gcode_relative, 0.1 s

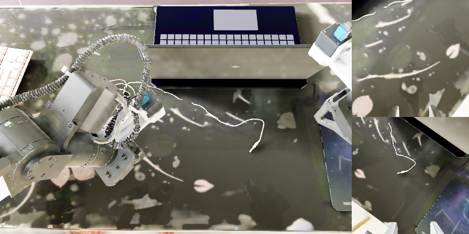R 228 -229 236, 37 27 -89, 58 -82 -1, 33. L 205 78 140, 31 -39 -87, -78 -63 1, 31. Camera -13 -15 691, 45 3 -89, 1 -100 -3

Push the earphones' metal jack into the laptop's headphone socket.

T2 G91 G1 X1.9 Y10.3 Z2.0 A-0.1 B-0.1 C2.4 S31.1
